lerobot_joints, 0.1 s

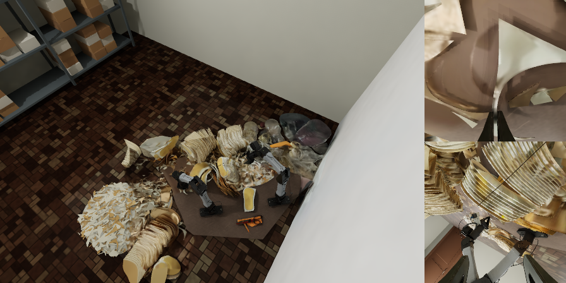R joints 30 104 109 -66 -34 88, 320 -15 291, 7 69 -72, -73 -45 -51, 61. L joints 42 109 71 -55 -3 56, 235 530 37, -7 0 -100, -25 -97 2, 6. Camera -552 382 1973, 55 -8 -83, -15 -99 0
{"right_j1.pos": 30.0, "right_j2.pos": 103.7, "right_j3.pos": 109.3, "right_j4.pos": -66.1, "right_j5.pos": -33.9, "right_j6.pos": 88.3, "right_grip.pos": 67, "left_j1.pos": 41.7, "left_j2.pos": 109.1, "left_j3.pos": 70.5, "left_j4.pos": -54.8, "left_j5.pos": -2.8, "left_j6.pos": 56.1, "left_grip.pos": 6}

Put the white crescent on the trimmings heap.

{"right_j1.pos": 30.0, "right_j2.pos": 103.7, "right_j3.pos": 109.3, "right_j4.pos": -66.1, "right_j5.pos": -33.9, "right_j6.pos": 88.3, "right_grip.pos": 67, "left_j1.pos": 41.6, "left_j2.pos": 106.5, "left_j3.pos": 72.3, "left_j4.pos": -55.5, "left_j5.pos": -2.5, "left_j6.pos": 55.8, "left_grip.pos": 2}
